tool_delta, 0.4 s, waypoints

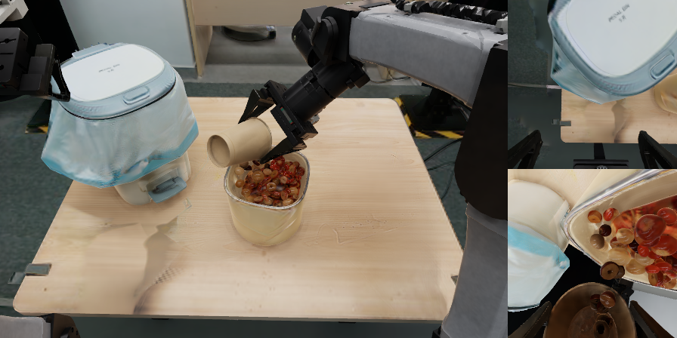R -1 379 402, -72 68 -13, 52 40 -76, 71. L -295 252 356, 2 89 46, 100 -2 -1, 93. Camera 568, 0 75 67, 100 0 0

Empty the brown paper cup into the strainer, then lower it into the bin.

R494504494499484506498 L500500500
